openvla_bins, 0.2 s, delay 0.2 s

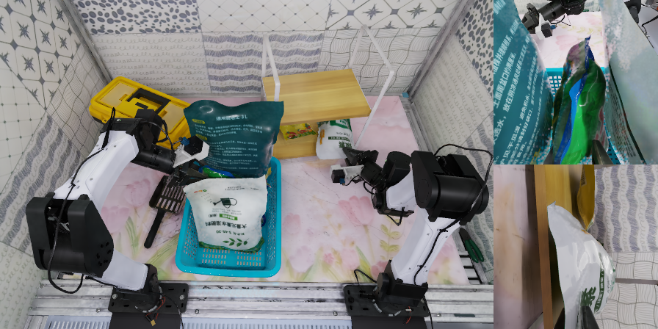R 316 -40 939, -45 -58 68, -2 -75 -66, 13. L -95 27 734, 87 33 36, -9 84 -54, 27. Camera 842, -3 -55 -84

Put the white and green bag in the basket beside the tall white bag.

125 122 109 141 125 125 0 128 128 128 128 128 128 61
